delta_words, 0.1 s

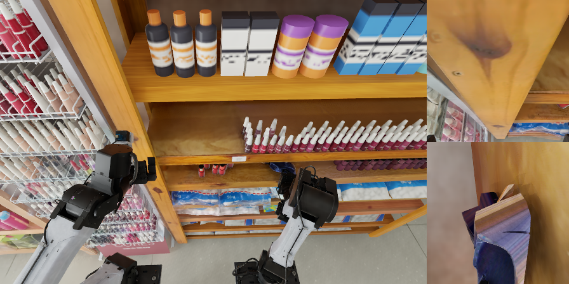R 312 798 483, 12 33 94, -6 94 -33, 13. L -233 542 365, -4 57 82, 100 1 5, 95. Camera 836, 0 78 63, 100 0 0

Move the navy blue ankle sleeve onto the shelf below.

R right 4 down 5 away 2 tipnear 1 cw 1 close 13 L right 0
